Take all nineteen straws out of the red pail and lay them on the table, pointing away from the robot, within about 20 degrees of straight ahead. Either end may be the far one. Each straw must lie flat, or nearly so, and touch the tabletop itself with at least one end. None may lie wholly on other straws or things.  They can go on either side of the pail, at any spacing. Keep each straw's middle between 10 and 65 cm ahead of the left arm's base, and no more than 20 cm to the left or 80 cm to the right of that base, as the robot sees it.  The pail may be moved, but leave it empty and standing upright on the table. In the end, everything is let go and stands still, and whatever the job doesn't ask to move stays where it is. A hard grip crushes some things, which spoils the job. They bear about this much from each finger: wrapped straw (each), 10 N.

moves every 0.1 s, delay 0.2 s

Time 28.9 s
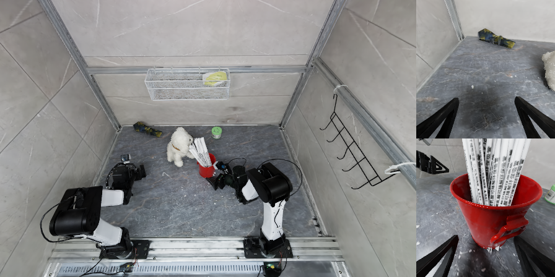C550 R504714371425532557561501579094 L398707377483544588598500520094

R494506511497504499500
R498507506497504499500
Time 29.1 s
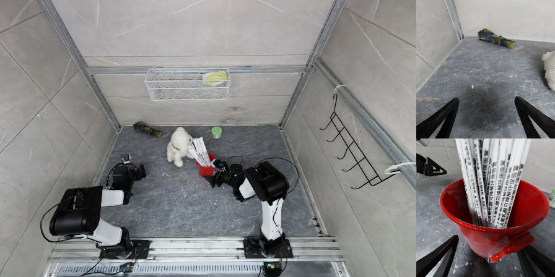C550 R501713375425530559561500579094 L398707377483544588598500520094

R501508503496503499500
R502508501496503499500
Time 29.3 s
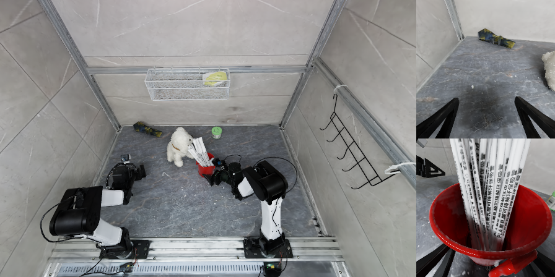C550 R499713376425530559562499579094 L398707377483544588598500520094

R503507501497503499500
R502506502497503499460
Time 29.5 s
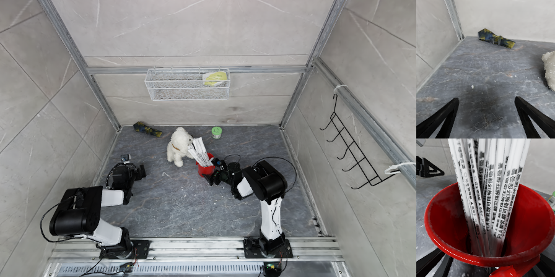C550 R499713377425530559562499578094 L398707377483544588598500520094

R503506502497503499460
R502506501497502499460
